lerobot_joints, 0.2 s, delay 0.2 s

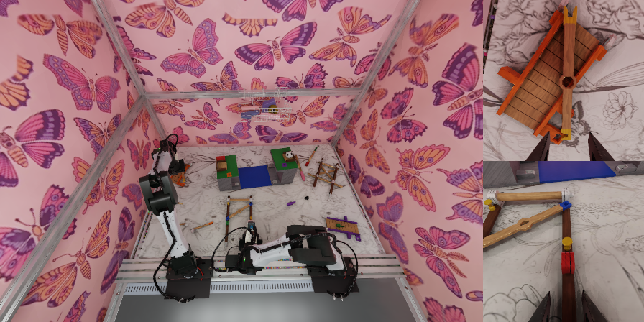R joints 89 121 67 -40 60 94, 150 35 23, 86 -4 -50, -5 -100 -1, 30. L joints 16 126 107 -55 5 -1, 477 429 73, 28 -2 -96, 27 -96 10, 35. Camera -121 73 886, 64 0 -77, -2 -100 -1
{"right_j1.pos": 89.5, "right_j2.pos": 121.1, "right_j3.pos": 67.4, "right_j4.pos": -39.7, "right_j5.pos": 60.3, "right_j6.pos": 94.4, "right_grip.pos": 32, "left_j1.pos": 16.2, "left_j2.pos": 126.4, "left_j3.pos": 107.1, "left_j4.pos": -55.0, "left_j5.pos": 5.0, "left_j6.pos": -1.0, "left_grip.pos": 38}

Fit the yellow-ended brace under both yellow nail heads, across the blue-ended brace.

{"right_j1.pos": 89.5, "right_j2.pos": 121.1, "right_j3.pos": 67.4, "right_j4.pos": -39.7, "right_j5.pos": 60.3, "right_j6.pos": 94.4, "right_grip.pos": 34, "left_j1.pos": 16.2, "left_j2.pos": 126.4, "left_j3.pos": 107.4, "left_j4.pos": -53.8, "left_j5.pos": 4.9, "left_j6.pos": -0.9, "left_grip.pos": 39}
